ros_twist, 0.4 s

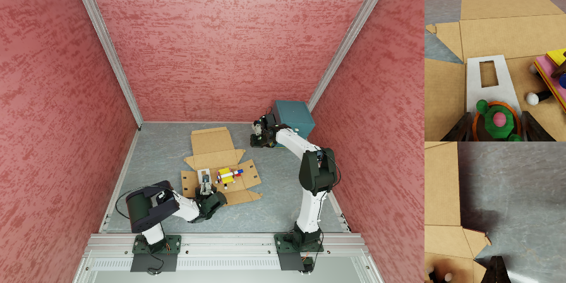R 474 -158 112, 38 31 -87, 18 -95 -26, 0. L 252 98 41, 87 0 -49, 1 -100 2, 58. Camera -130 85 869, 64 -2 -77, -1 -100 2

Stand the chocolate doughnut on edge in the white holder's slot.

right_twist: {linear: {x: 0.000, y: 0.000, z: 0.000}, angular: {x: 0.00, y: 0.00, z: 0.00}}
right_gripper: {position: 0.000}
left_twist: {linear: {x: 0.002, y: 0.002, z: -0.001}, angular: {x: -0.01, y: 0.00, z: 0.02}}
left_gripper: {position: 0.069}
